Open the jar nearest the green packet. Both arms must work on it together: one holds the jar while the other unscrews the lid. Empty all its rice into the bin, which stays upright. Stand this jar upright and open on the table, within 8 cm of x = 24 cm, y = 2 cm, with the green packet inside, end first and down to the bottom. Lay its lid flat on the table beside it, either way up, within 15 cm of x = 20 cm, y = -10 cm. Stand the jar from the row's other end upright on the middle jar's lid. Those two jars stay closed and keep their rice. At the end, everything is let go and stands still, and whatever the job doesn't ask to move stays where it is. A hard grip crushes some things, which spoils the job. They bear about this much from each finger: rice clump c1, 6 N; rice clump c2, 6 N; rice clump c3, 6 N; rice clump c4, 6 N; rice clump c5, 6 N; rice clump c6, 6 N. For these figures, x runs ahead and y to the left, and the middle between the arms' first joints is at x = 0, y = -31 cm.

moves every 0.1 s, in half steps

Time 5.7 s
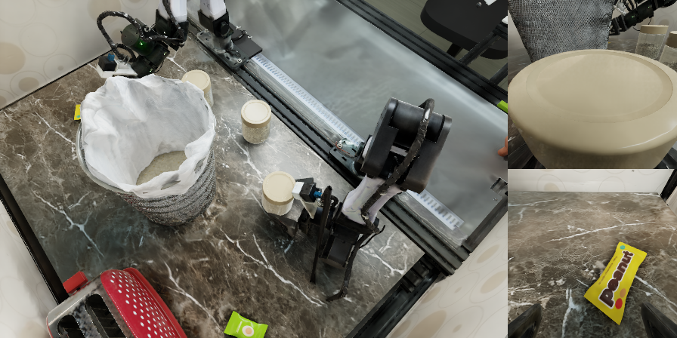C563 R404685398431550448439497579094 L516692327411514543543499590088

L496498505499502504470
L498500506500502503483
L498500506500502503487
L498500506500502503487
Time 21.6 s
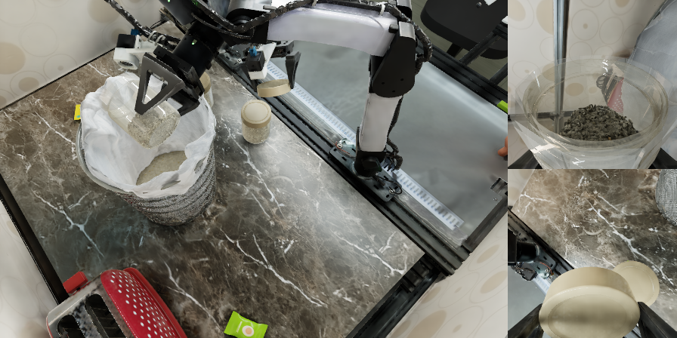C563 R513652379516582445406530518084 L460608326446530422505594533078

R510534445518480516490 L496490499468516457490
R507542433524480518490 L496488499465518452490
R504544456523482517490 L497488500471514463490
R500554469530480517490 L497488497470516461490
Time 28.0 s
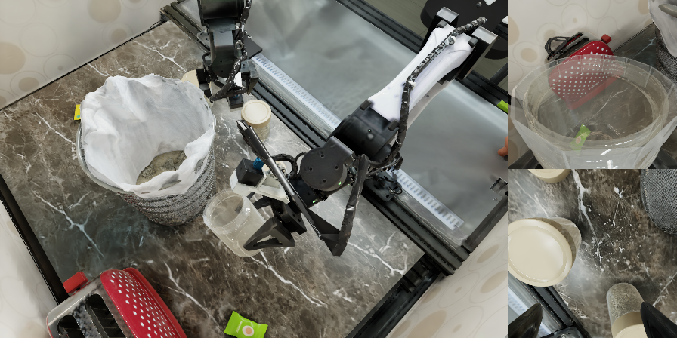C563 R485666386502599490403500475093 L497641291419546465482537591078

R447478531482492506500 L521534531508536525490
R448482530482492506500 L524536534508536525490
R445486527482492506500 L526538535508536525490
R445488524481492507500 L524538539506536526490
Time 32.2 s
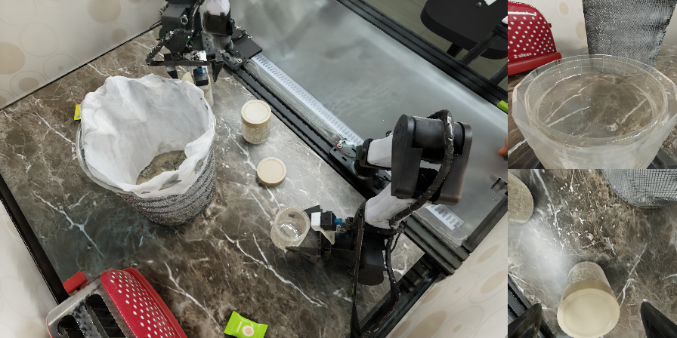C563 R464668398498598479405491471093 L521691306401509514515502599078

L500506503
R500516500507500498500 L500506503504500495518
R498530499514500496500 L500506500503500497517
R498550506522500495500 L500502500503500500514
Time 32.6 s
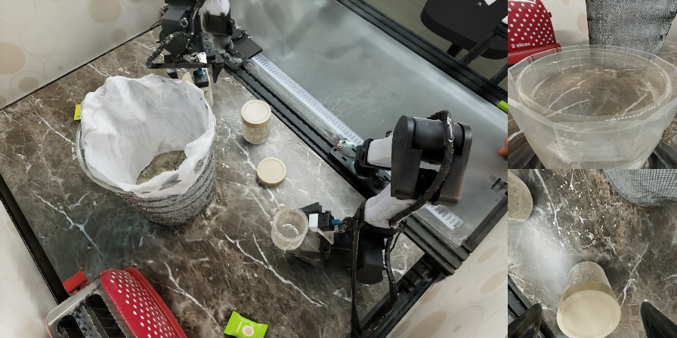C563 R464670398498598482405493471093 L522694306402514513513499599094

R495562512526502494500 L498490496498502506500
R492554528524504494500 L508484496497494497500
R488548545519508493500 L518480497498486487500
R489536553514510496500 L536476494494474479500
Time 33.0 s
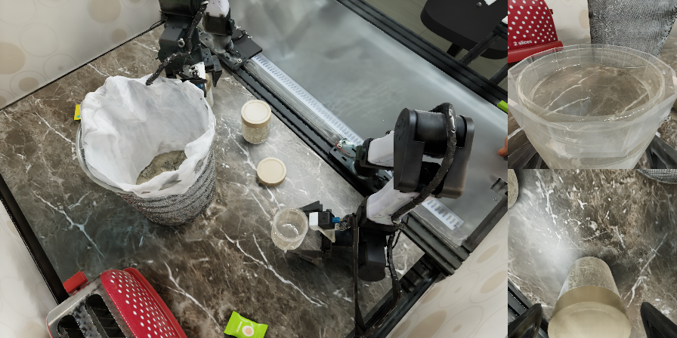C563 R462677402500600493404498474093 L523693306402518509509500600094

R493524552508508496500 L550476490495466475500
R498510533505504497500 L559484487498460475500
R497504519505502497500 L561490487502460473500
R501506508508500496500 L564490483505460475500
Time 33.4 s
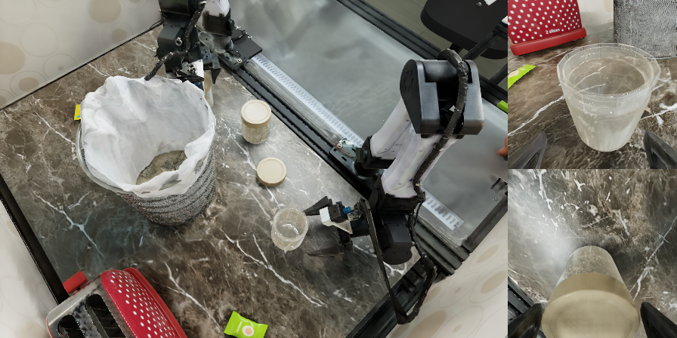C563 R461678405500600494403499477093 L533690303406531487488505599094

R502506504508500496500 L565486476507458477500
R502506504505500497476 L561482471509458477500
R502504504505500497476 L555480466511458478500
R503504505505500497486 L547474454517458480500
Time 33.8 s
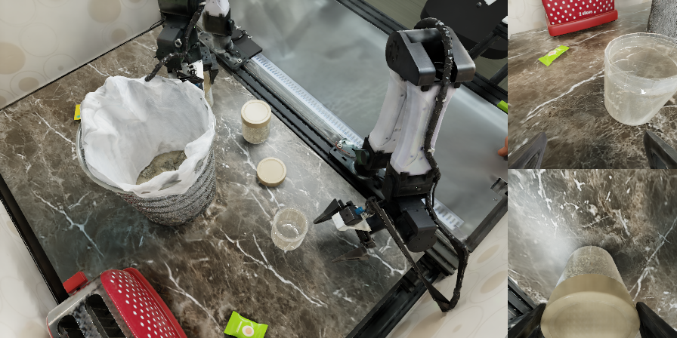C563 R461678405500600494403499477084 L542687297416544467467507594094

R503504505505500497487 L540466437517454483500
R503504505505500497487 L526456420517454483477
R502504504 L514452412516452485477
R503504505 L504460430513462490487
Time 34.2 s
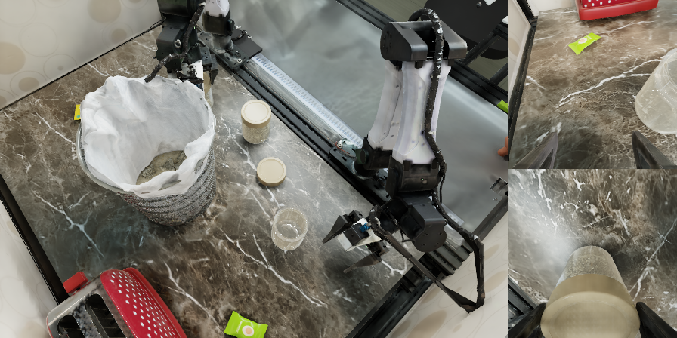C563 R461678405500600495403499477084 L545682287429555456450504586072

R506484505 L493462428512462492478
R507462504 L480458422511460493478
R507456504 L474456425505466494488
R522440493 L468458423503464497479
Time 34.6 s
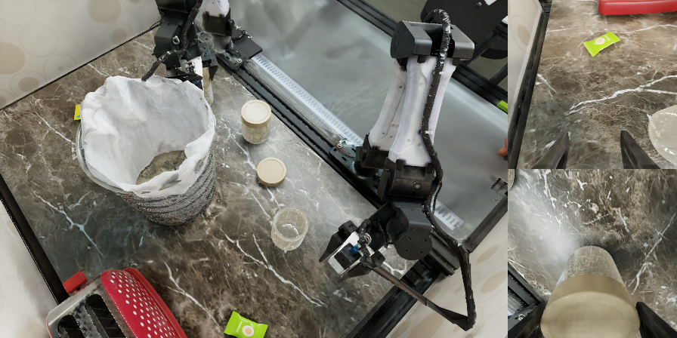C563 R461674405501600497403501477084 L541680280439564453438499579046

R537434490 L462462428503462497479
R546430489 L452464430501464498489
R550428487 L440462431497462500479
R552434489 L434466433496460502480
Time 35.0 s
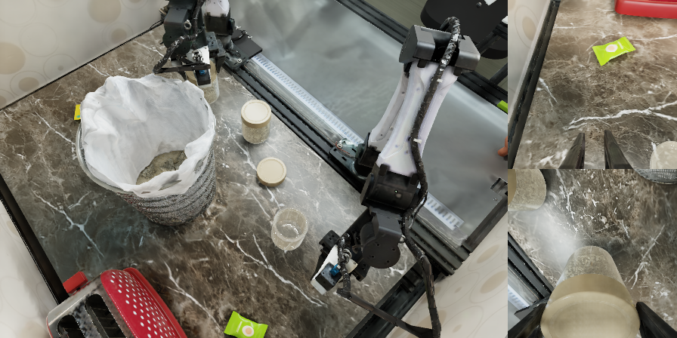C563 R467664402501600495403500475084 L534680274448570451430498571021

R552438489 L428468439496462502489
R554442486 L424472444495462503491
R554444483 L423474448492460506491
R557444480 L418480454492460506500
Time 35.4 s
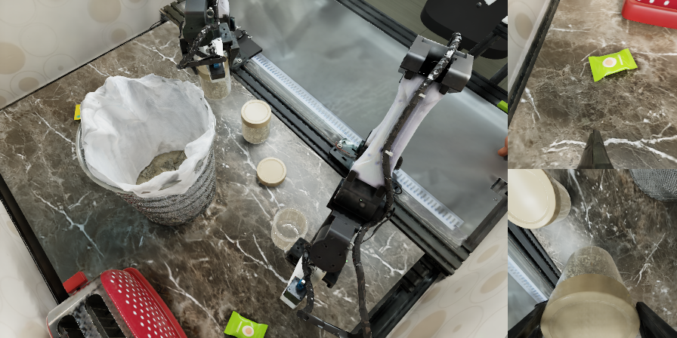C563 R476655398502600496403501474084 L521681270458575448421499562000

R557450473 L416486463491460508500
R559458471499506502490 L414486466488462508500
R560464467500506503490 L415488470488462508500
R562476461500506503490 L416490476489462509500
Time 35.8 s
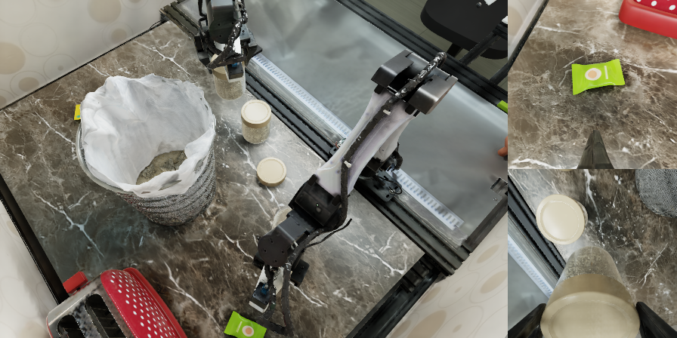C563 R487647392502600497403501474084 L506686270469577444413501550000

R559486456500506503490 L420492480489464509500
R553496459499506502490 L432494484489466509500
R537496471497506503490 L454492487491472508500
R529498475497504503490 L476484485491478508500
